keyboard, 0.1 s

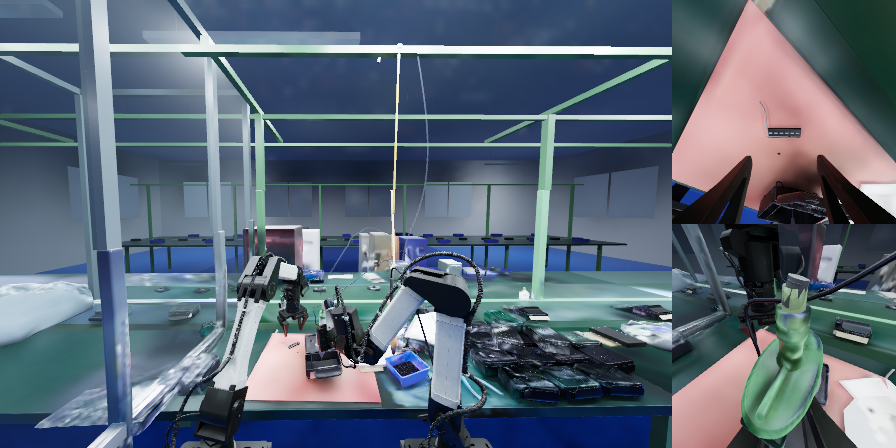R -49 410 691, -50 23 84, 86 2 50, 24. L -181 493 821, -1 100 1, 76 0 65, 66. Camera 562, 0 6 100, 100 0 0

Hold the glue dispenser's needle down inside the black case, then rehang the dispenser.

R> r1 x24
